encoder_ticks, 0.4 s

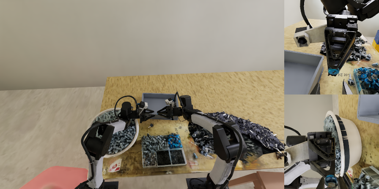R joints 12 108 69 1 -64 57, 403 -64 181, 14 96 -26, -7 -25 -97, 16. L joints -22 121 68 45 65 2, 404 -21 174, 5 -100 -6, -100 -6 8, 28. Camera -59 49 896, 66 0 -75, -3 -100 -2
2189,3273,2831,2064,1319,2700,16,1793,3425,2826,2560,2787,2072,28

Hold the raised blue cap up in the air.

2189,3273,2830,2066,1319,2700,12,1783,3443,2861,2545,2805,2087,27
